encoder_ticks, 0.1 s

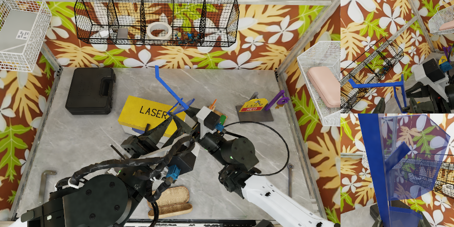R joints 34 77 41 52 -16 1, 322 -27 354, 61 75 27, 77 -64 6, 37. L joints -70 73 86 -19 -37 29, 220 -12 476, 84 -54 -7, -49 -69 -53, 28. Camera 66 -2 834, 46 -1 -89, 1 -100 1
2438,2928,2519,2639,1869,2058,37,1247,2877,3029,1835,1624,2380,28

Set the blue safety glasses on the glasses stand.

2446,2911,2521,2691,1837,2068,26,1250,2877,2995,1841,1601,2349,28
